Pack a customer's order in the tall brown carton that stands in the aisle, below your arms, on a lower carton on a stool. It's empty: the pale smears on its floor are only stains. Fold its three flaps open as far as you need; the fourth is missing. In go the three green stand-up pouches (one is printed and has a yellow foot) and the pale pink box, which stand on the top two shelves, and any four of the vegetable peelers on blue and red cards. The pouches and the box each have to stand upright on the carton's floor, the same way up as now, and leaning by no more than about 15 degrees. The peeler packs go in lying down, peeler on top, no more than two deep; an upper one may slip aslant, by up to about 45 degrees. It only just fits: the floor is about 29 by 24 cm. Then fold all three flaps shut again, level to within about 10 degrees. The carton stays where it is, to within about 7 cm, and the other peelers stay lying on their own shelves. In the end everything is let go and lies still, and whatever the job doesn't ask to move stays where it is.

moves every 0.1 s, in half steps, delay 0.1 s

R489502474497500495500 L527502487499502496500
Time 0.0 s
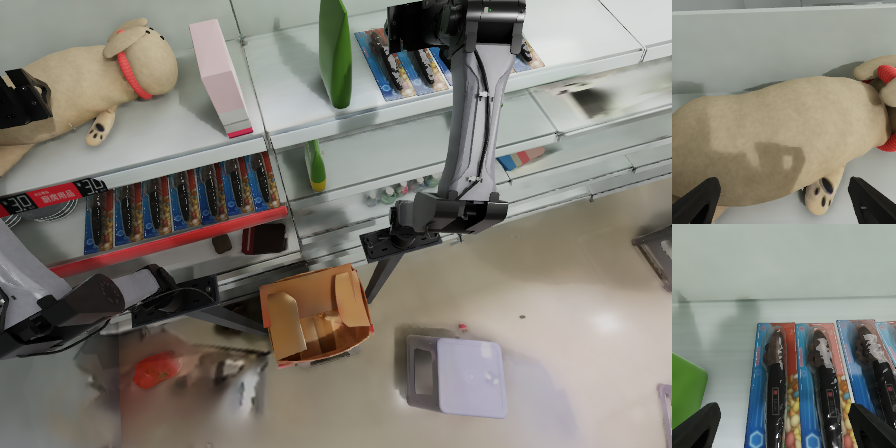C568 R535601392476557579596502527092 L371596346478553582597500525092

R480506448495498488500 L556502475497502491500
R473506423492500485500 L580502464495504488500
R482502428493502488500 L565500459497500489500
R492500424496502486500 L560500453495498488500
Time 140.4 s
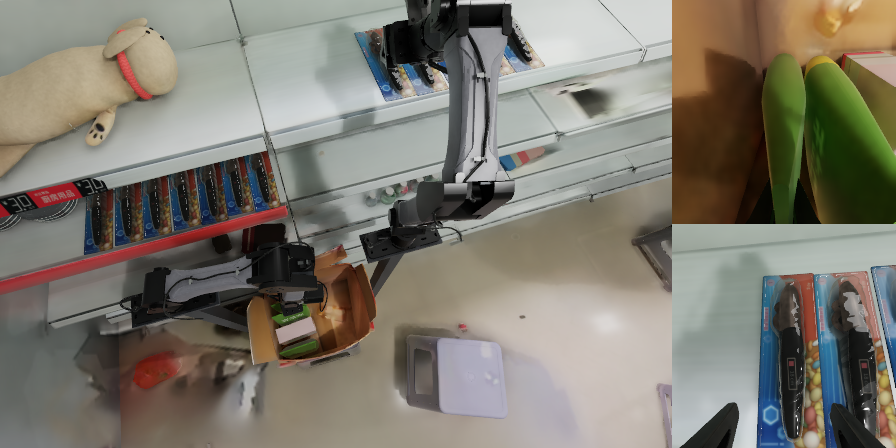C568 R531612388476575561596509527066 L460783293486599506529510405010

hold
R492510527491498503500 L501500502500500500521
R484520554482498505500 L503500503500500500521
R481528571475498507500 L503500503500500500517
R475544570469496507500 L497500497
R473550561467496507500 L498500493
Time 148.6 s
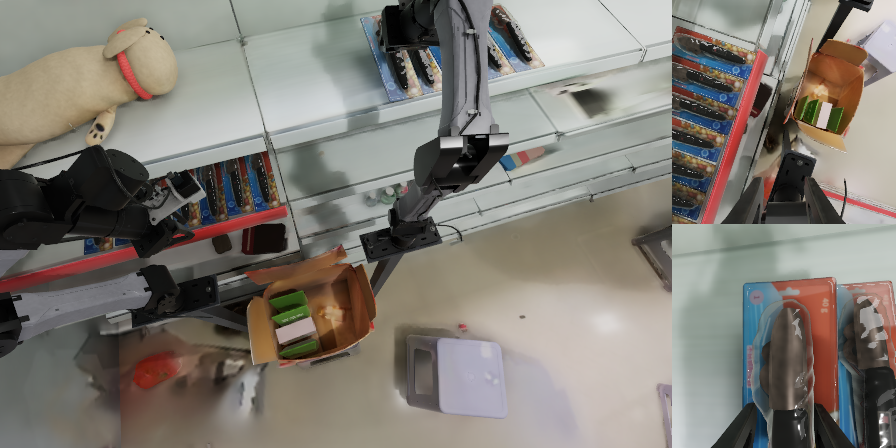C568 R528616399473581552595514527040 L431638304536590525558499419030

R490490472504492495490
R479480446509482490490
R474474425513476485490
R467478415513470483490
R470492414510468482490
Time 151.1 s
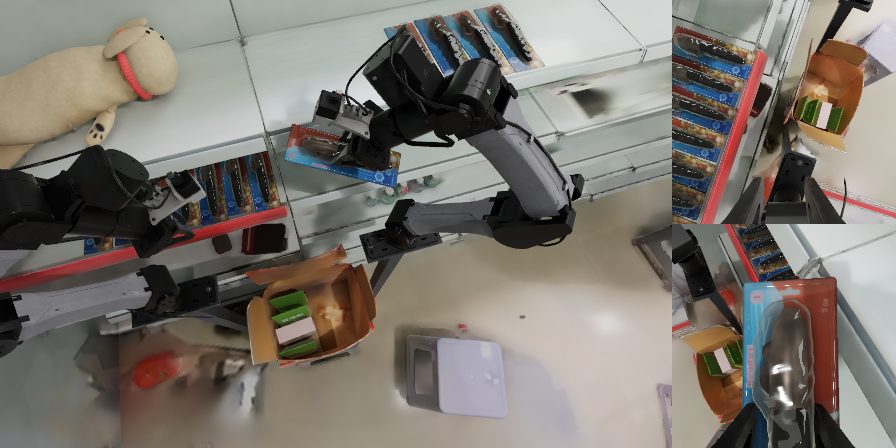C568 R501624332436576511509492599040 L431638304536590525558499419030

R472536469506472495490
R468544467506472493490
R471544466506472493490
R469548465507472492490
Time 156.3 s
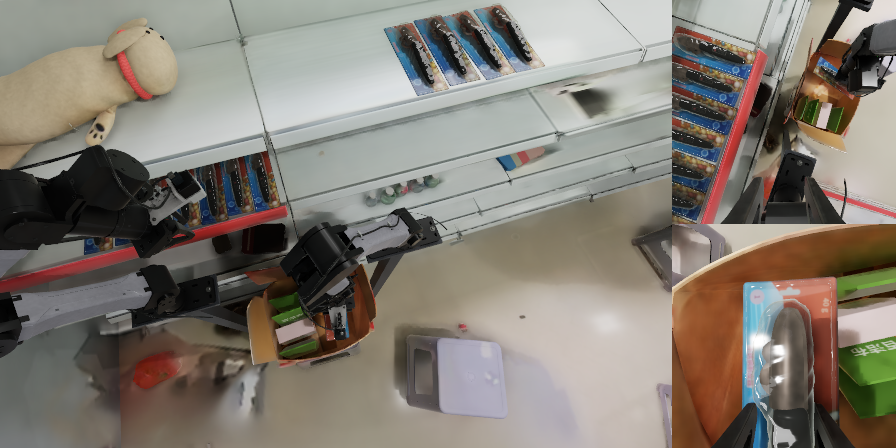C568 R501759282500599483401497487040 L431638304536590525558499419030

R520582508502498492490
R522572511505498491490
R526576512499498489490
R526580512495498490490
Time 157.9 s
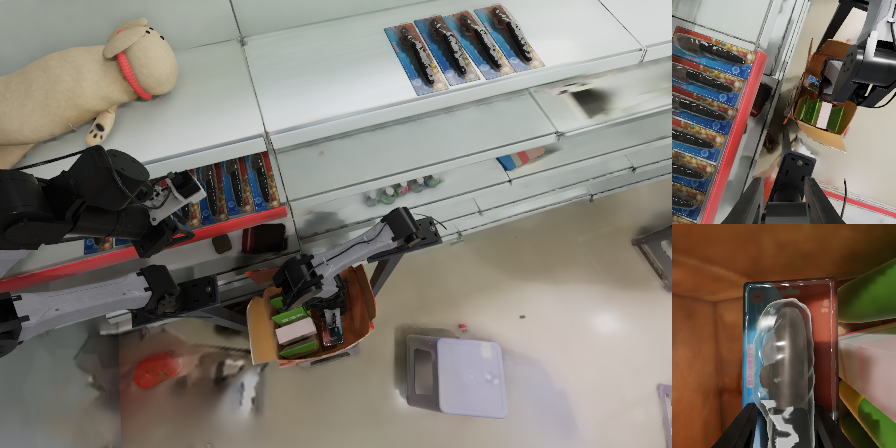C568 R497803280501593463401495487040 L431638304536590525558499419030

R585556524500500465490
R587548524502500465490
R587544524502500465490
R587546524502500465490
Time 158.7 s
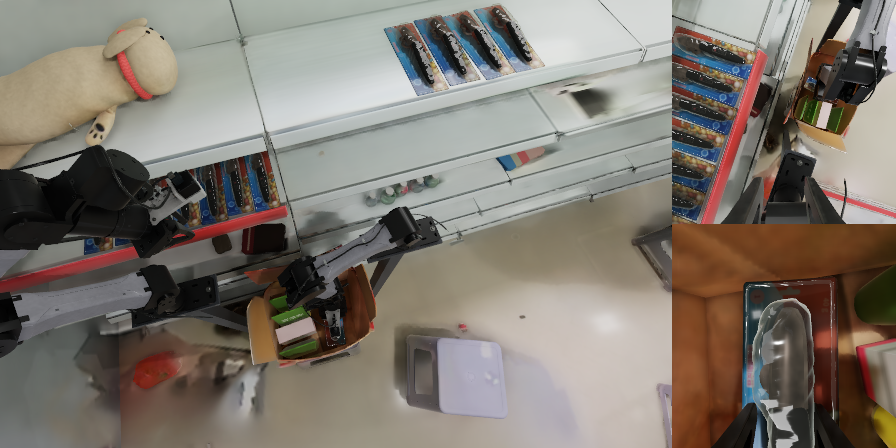C568 R498813280505592461401500486040 L431638304536590525558499419030

R591538532506500466490
R596538533507500464490
R598532534507500464490
R604530538507500462490
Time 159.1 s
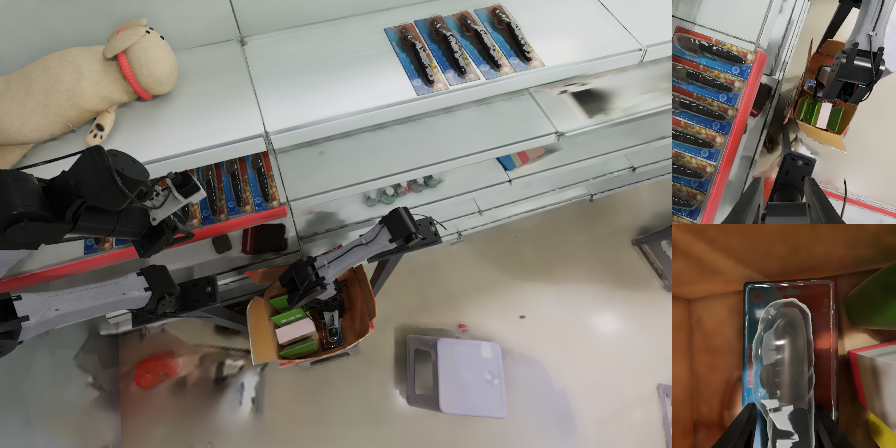C568 R496815279502591459401496486040 L431638304536590525558499419030

R609530541510500459490
R611530542510500459490
R611530542510500459490
R612528544513502458490
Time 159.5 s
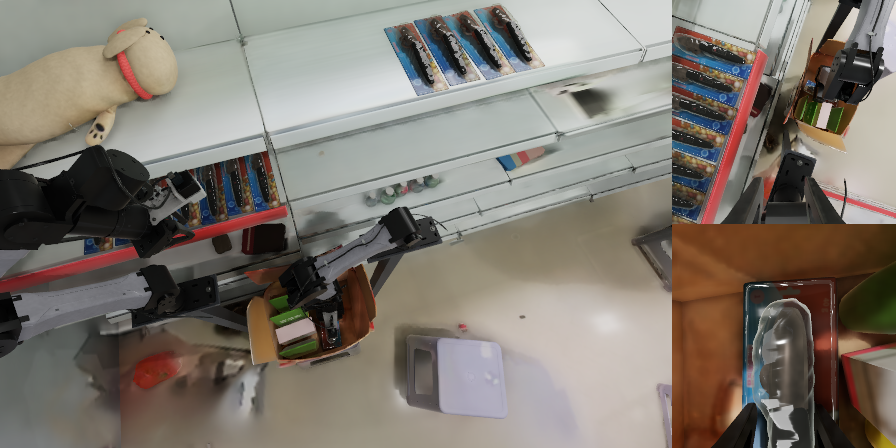C568 R495815278501591458401494486040 L431638304536590525558499419030

R613526547513502456490
R614520545515502457490
R616518545516502455490
R618518546516502453490
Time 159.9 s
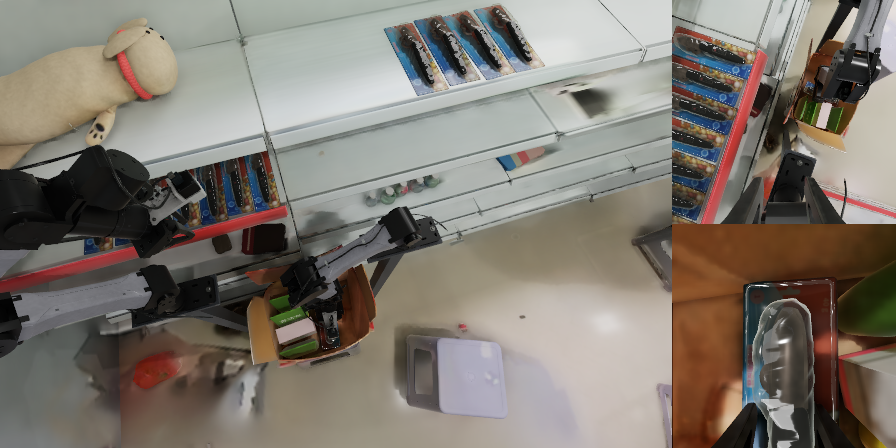C568 R494816277499590456401492486040 L431638304536590525558499419030

R618518546516502453490
R615502547517502457490
R609486546516502461490
R599472545515502465490
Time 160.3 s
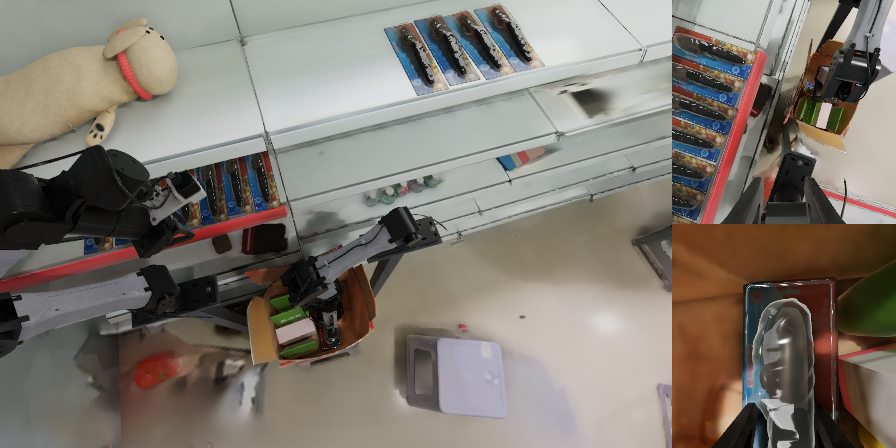C568 R495816278499590456401492486040 L431638304536590525558499419030

R588460541515502471490
R550450528512502483490
R506442508507500496490
R465448492502500507490
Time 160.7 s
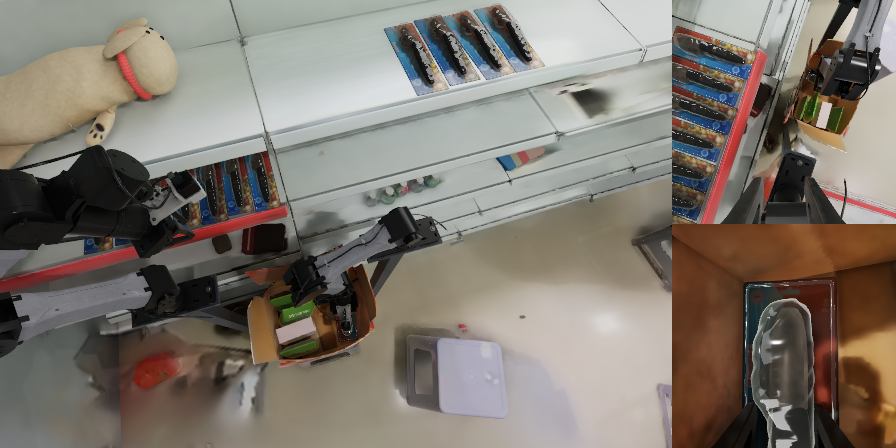C568 R510813285512591461401507486040 L431638304536590525558499419030

R460458488502502509490
R458468487502502509490
R458470487502502509490
R458470487502500509490
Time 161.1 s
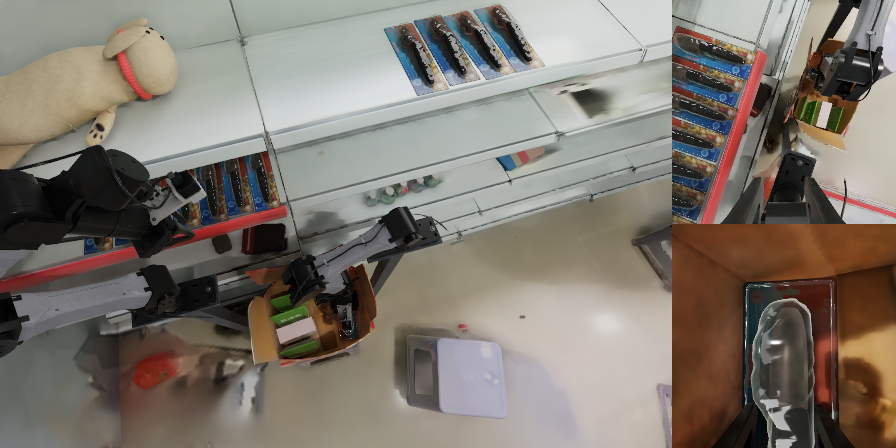C568 R511811285512591461401507486040 L431638304536590525558499419030

R458470487502500509490
R456476487501500511490
R456484487501502511490
R460492488501502511490
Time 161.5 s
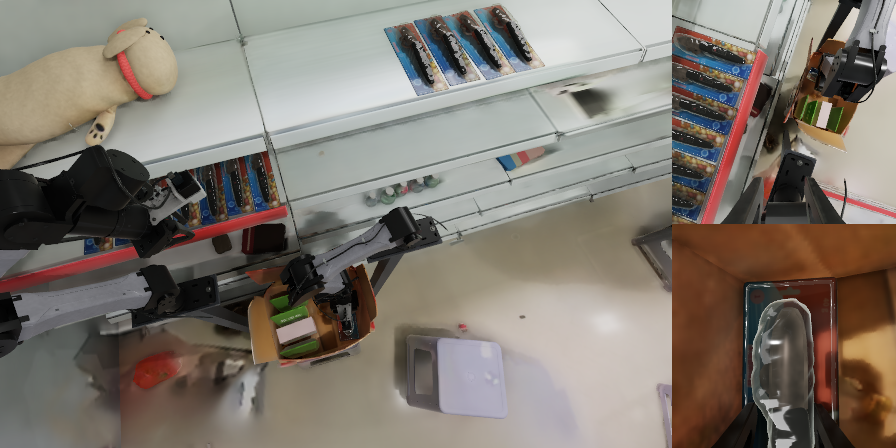C568 R509808284512591461401507486040 L431638304536590525558499419030

R471496493502502509490
R484498497
R492500500
R492500498
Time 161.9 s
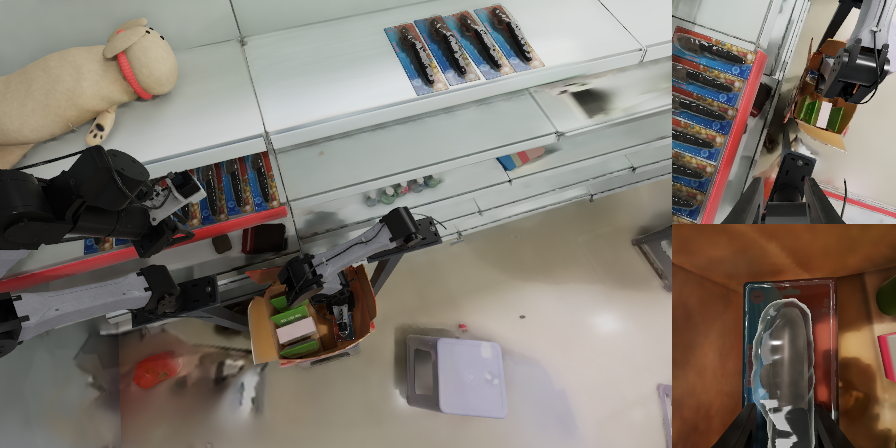C568 R506807284510592462401505487040 L431638304536590525558499419030

R492500498
R493500496
R493500496
R497500497
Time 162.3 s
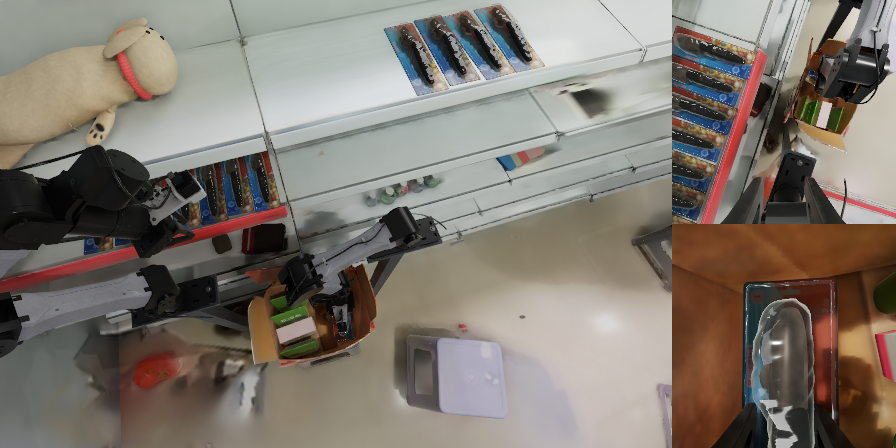C568 R506807284508592462401504487040 L431638304536590525558499419030

hold
hold
hold
hold
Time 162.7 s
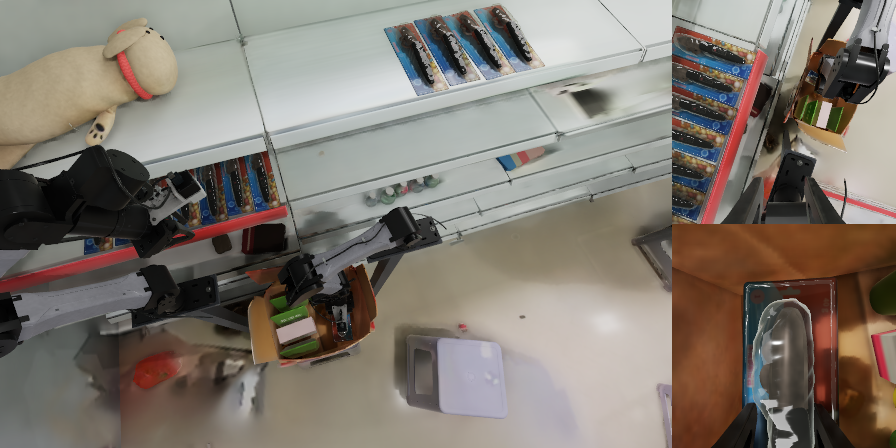C568 R505807284508592462401503487040 L431638304536590525558499419030

hold
R508512502
R513526504502498499490
R517536505
R525544508
R540538514504498493490
R543536517505498491490
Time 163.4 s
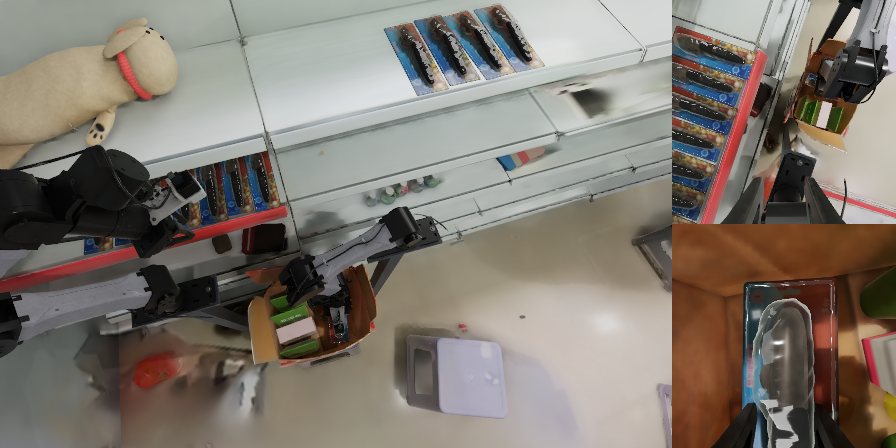C568 R504811283506592461401501487040 L431638304536590525558499419030

R536534513505498491490
R532534512505498491490
R536534513505498489490
R547534518507498485490
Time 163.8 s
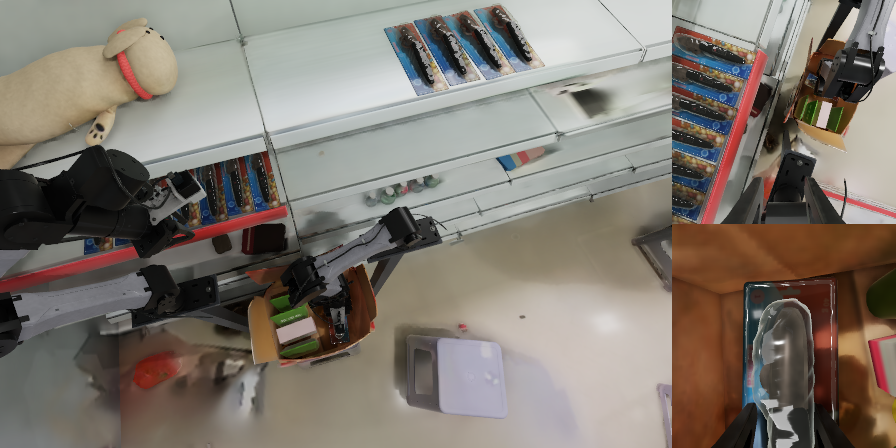C568 R502813282505592461401499487040 L431638304536590525558499419030

R551536519507498483490
R551530519507498483490
R549522517507498485490
R547518516506498487490
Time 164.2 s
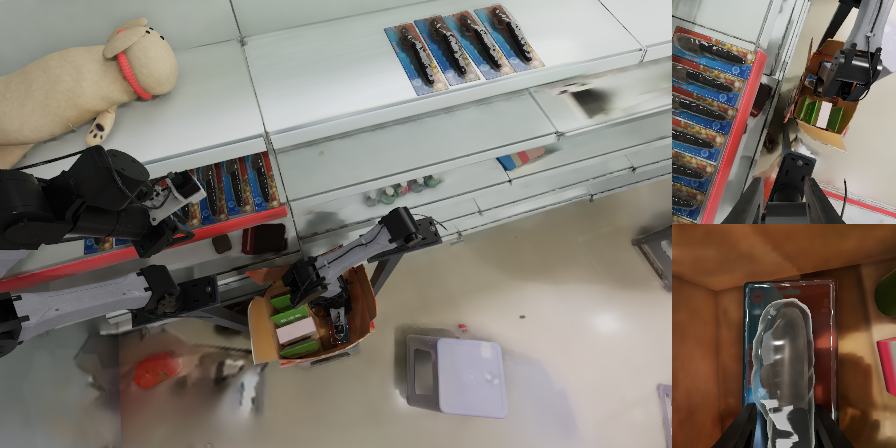C568 R503815282506592461401501487040 L431638304536590525558499419030

R545518516506498487490
R545518518506498487490
R543516517506498487490
R539514516505498489490
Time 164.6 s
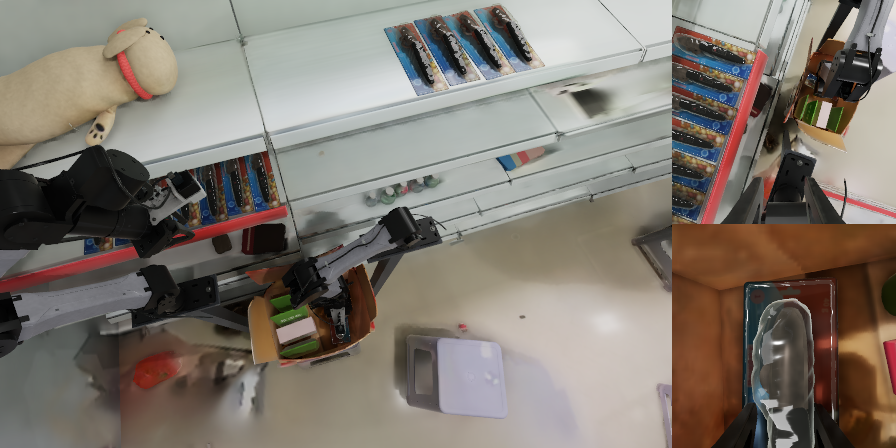C568 R504816282508592462401503487040 L431638304536590525558499419030

R526508510502498492490
R509504505
hold
R494500498
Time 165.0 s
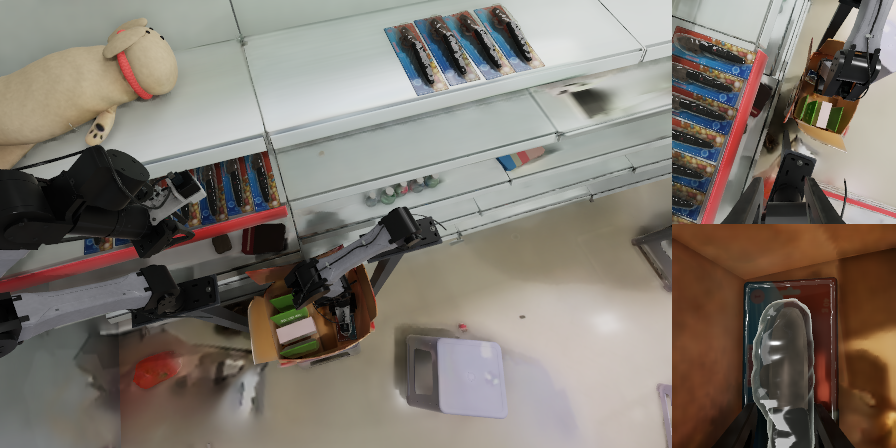C568 R509818284512592464401508486040 L431638304536590525558499419030

R496498499
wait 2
R499498498499500502514
R501498498499500502514
R499498498499500502513
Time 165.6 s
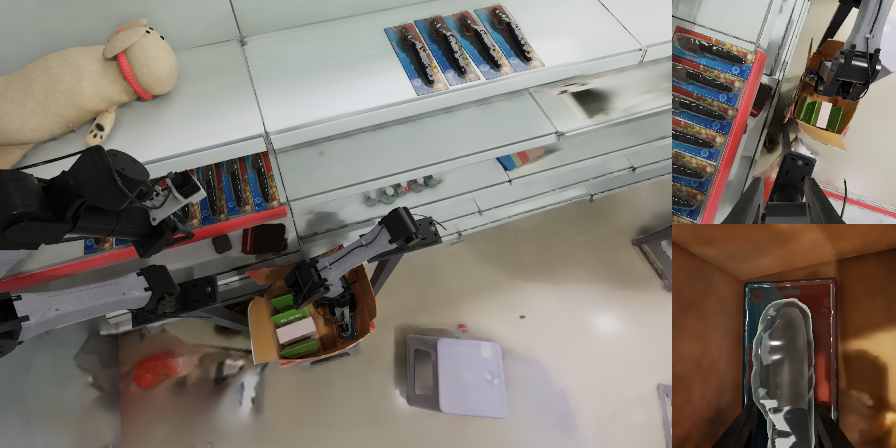C568 R509818284512592464401507486052 L431638304536590525558499419030

hold
hold
hold
hold
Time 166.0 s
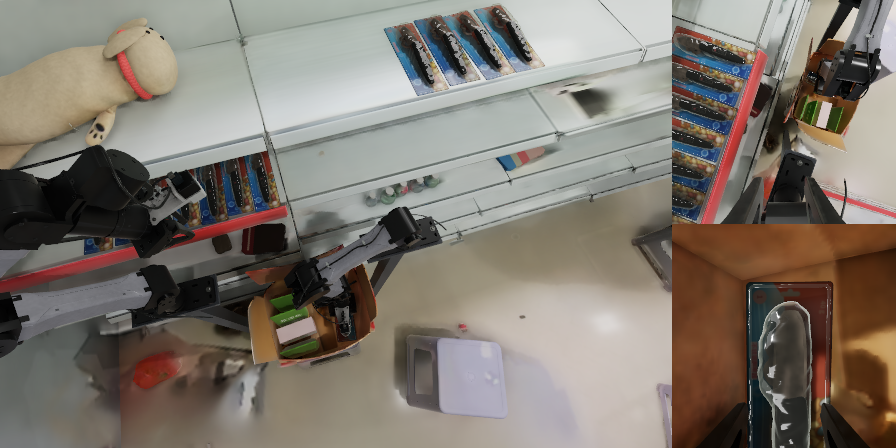C568 R509818284512592464401507486053 L431638304536590525558499419030

hold
hold
hold
R498496499
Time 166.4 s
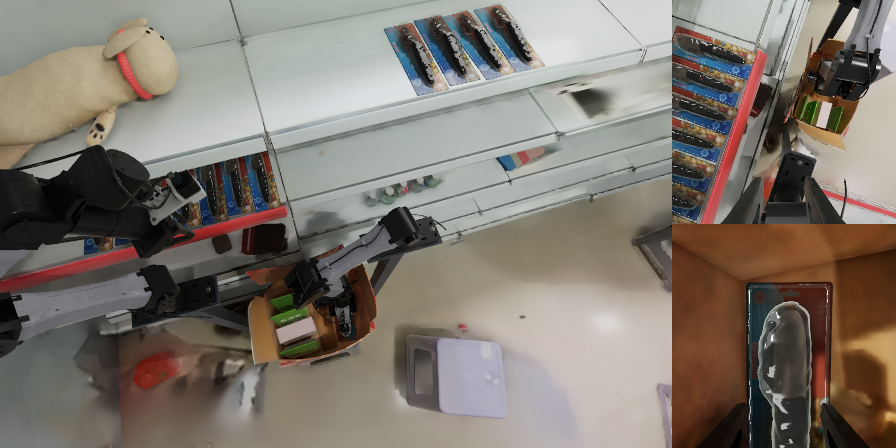C568 R509817284511592464401507486053 L431638304536590525558499419030

R500492500
R498482499501500502500
R494474498503500505500
R494460498504500507500
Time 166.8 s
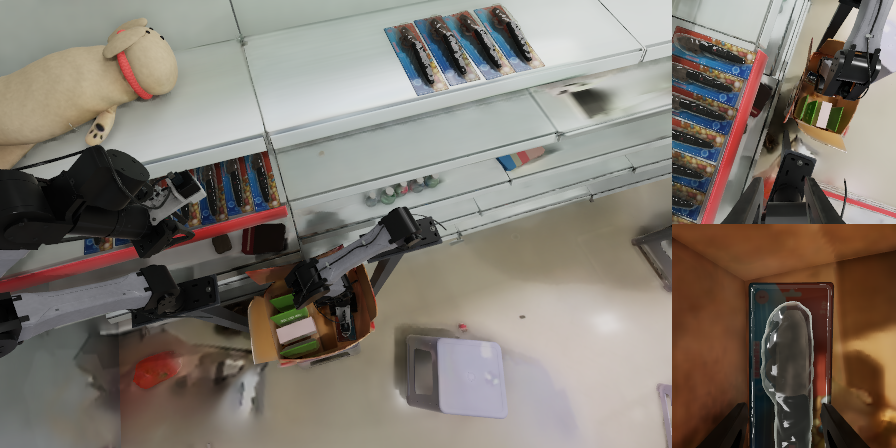C568 R509816284510592463401505486052 L431638304536590525558499419030

R492454498506500508500
R488444498508502509500
R484438497510502509500
R478426496510502507500
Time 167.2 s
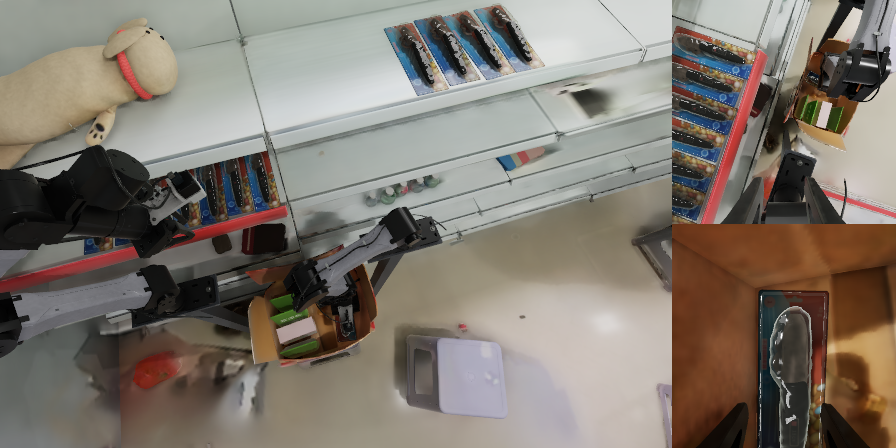C568 R510808285508593465401502485052 L431638304536590525558499419030

R469418493512502508500
R461408490512504508500
R453402488514504508500
R455392489514504508500
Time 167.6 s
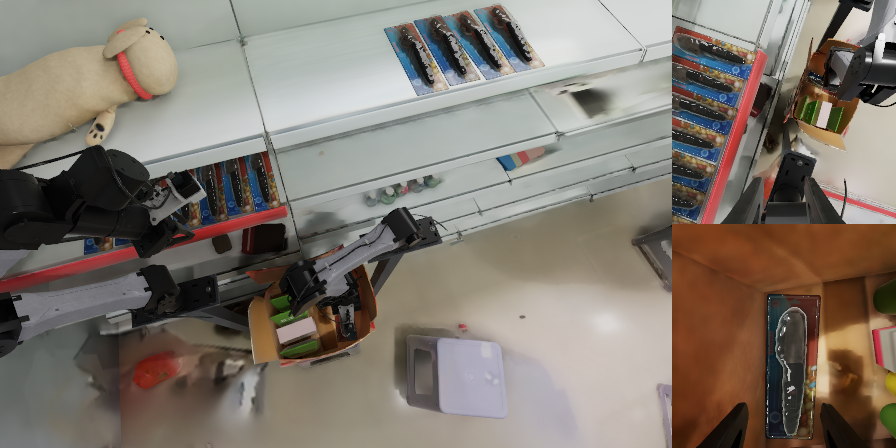C568 R510796284507595469401502484052 L431638304536590525558499419030

R466384494517504505500
R477376499514504502500
R484372504513504500500
R483364507509506498500
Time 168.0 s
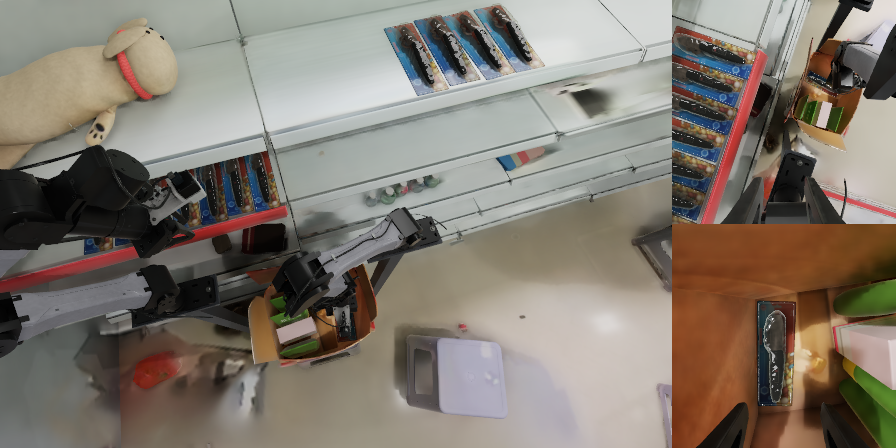C568 R505776282503596473401499484052 L431638304536590525558499419030

R485358508509508497500
R482356518509524490500
R481358528511536485500
R482362547512550483500
